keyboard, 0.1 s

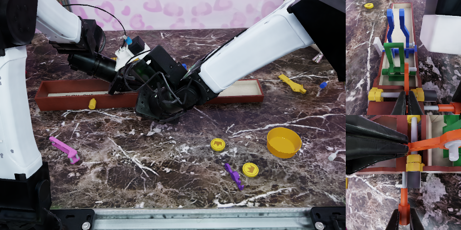R -76 506 501, -46 75 48, 86 50 4, 12. L -80 485 579, 85 53 3, 3 0 -100, 5. Camera 540, -2 72 70, 100 2 0

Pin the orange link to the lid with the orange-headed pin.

R> x4 L> z12
